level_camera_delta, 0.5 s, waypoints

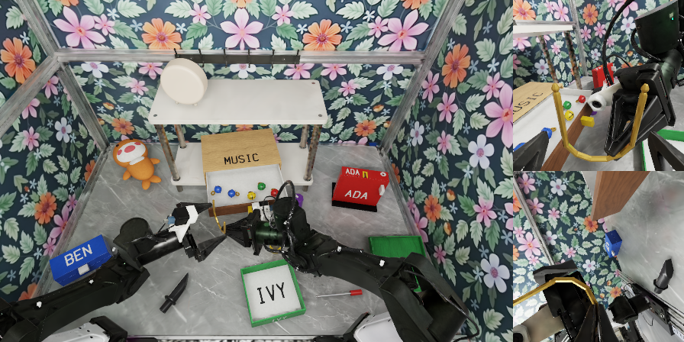R -72 684 379, -94 25 23, 16 92 -35, 4. L -103 651 382, 89 2 46, 46 12 -88, 95. Camera 883, 1 76 65, 100 -1 0

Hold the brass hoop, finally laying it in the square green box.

R500500500500500500496 L504504502500500501500
